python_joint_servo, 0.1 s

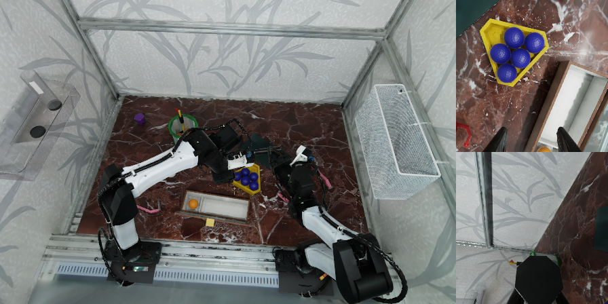R joints 18 65 18 41 -8 75, 337 -173 193, 90 43 -12, 0 -26 -96, 20. L joints -49 105 95 -63 8 24, 249 -25 166, 8 -32 -95, -96 -26 0, 46. Camera -139 -43 972, 51 3 -86, 6 -100 0
right.servo_j([0.319, 1.138, 0.318, 0.714, -0.132, 1.314])
right.gripper.move(0.020)
left.servo_j([-0.859, 1.826, 1.662, -1.101, 0.139, 0.419])
left.gripper.move(0.046)

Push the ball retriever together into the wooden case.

right.servo_j([0.446, 1.127, 0.323, 0.716, -0.036, 1.317])
right.gripper.move(0.000)
left.servo_j([-0.754, 1.817, 1.802, -1.237, 0.181, 0.615])
left.gripper.move(0.045)
